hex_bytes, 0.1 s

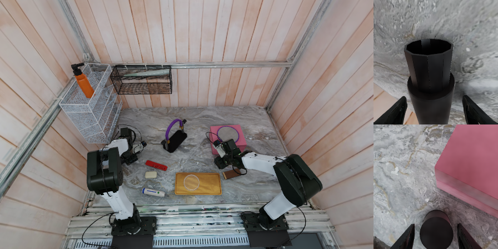R 185 865 435, -27 87 42, 85 1 52, 54. L -358 869 460, -28 94 20, 59 34 -73, 72. Camera 895, -1 78 63, 100 1 0

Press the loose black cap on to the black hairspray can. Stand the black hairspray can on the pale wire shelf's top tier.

7FB804808800800800690800800800800800800394
